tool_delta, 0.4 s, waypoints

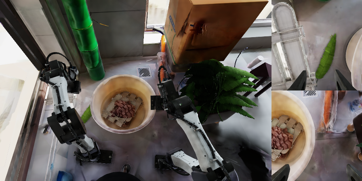R 147 698 385, -2 83 56, 100 0 3, 94. L -337 761 493, 4 94 34, 100 -2 -8, 46. Camera 961, 1 84 54, 100 -1 0

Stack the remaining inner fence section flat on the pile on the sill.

R500500500500500500501 L474644515495498522499
